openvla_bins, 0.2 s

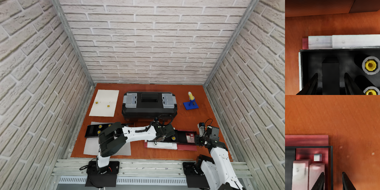R 397 311 853, 3 18 98, 100 3 -3, 27. L 86 281 844, 1 27 96, 100 5 -2, 43. Camera 895, 1 -63 -78

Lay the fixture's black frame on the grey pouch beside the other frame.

129 128 128 127 129 129 0 128 129 128 128 128 128 0
